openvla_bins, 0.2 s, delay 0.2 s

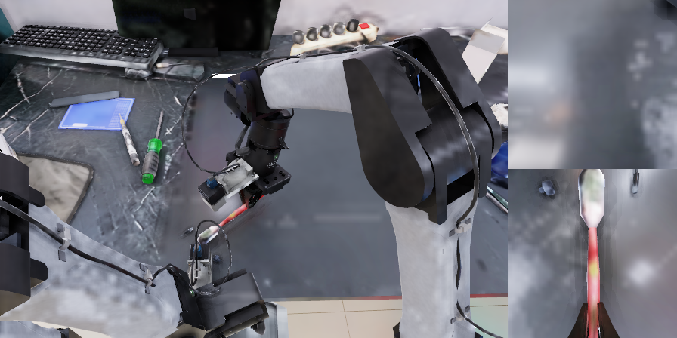R -9 59 647, -20 75 63, -66 -57 48, 10. L -89 252 593, -4 32 95, 100 1 4, 33. Camera 571, 2 -64 -77

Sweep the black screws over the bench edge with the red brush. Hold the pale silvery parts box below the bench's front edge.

133 138 128 130 126 127 13 128 128 128 128 128 128 0
